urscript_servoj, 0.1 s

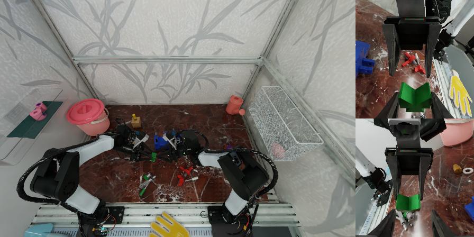R joints 33 101 42 37 -58 10, 254 33 137, -6 98 -19, 88 -4 -48, 50. L joints -14 97 55 -41 72 52, 246 82 136, -18 -94 -30, -88 1 48, 38. Camera -53 -57 797, 64 0 -77, 0 -100 0
servoj([0.5786, 1.7581, 0.7293, 0.6380, -1.0178, 0.1738]) # right
rq_move(121) # right
servoj([-0.2389, 1.6899, 0.9645, -0.7221, 1.2580, 0.9082]) # left
rq_move(152) # left

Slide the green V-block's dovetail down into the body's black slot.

servoj([0.4430, 1.5956, 0.6974, 0.3497, -0.9348, 0.0160]) # right
rq_move(122) # right
servoj([-0.2532, 1.7025, 1.0711, -0.8347, 1.2039, 0.9068]) # left
rq_move(181) # left
